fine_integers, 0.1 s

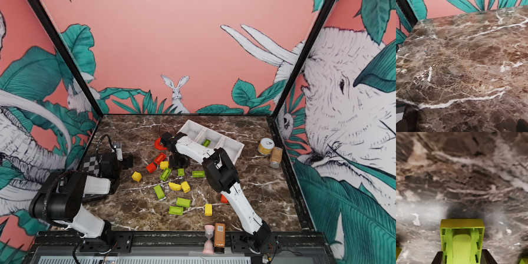R 336 23 24, 0 0 -100, 12 -99 0, 30. L 386 336 81, 88 21 -42, 14 -97 -20, 91. Camera -118 -61 887, 63 -1 -77, 0 -100 1
33633,2268,2424,31347,1892,29,2989,38588,33645,8140,-24540,-105,-15352,9140

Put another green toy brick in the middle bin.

34769,1333,5311,31353,2684,512,0,38584,33650,8140,-24538,-105,-15351,9140
